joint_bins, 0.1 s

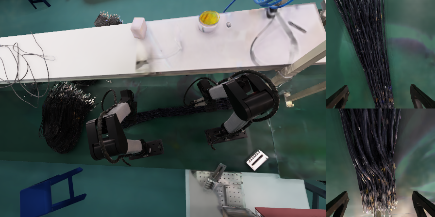R joints 13 101 28 -16 11 -72, 211 -217 89, 8 -19 -98, 99 -8 9, 93. L joints 3 93 35 -25 -16 -77, 238 290 137, 10 28 -95, 98 -17 5, 92. Camera 4 12 942, 27 8 -96, -19 -97 -14

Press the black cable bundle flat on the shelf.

128 128 128 128 128 128 255 129 135 129 131 127 123 255
